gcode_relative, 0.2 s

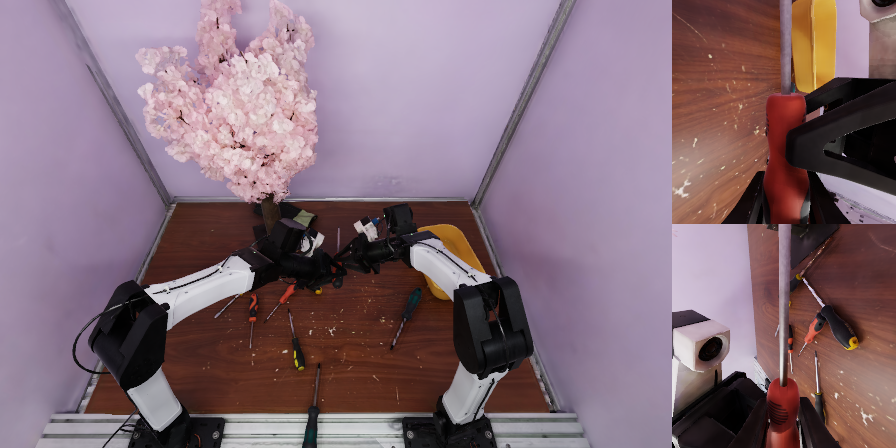R 361 -66 168, 11 86 -49, -1 -49 -87, 20. L 320 -57 164, 17 -81 -56, -3 -58 82, 27. Camera -125 -54 860, 66 0 -75, 0 -100 0

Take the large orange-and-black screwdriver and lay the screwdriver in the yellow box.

T1 G91 G1 X0.3 Y-0.1 Z-0.1 A0.0 B0.0 C0.0 S0.0
T2 G91 G1 X0.3 Y0.2 Z-0.3 A0.0 B0.0 C0.0 S0.0
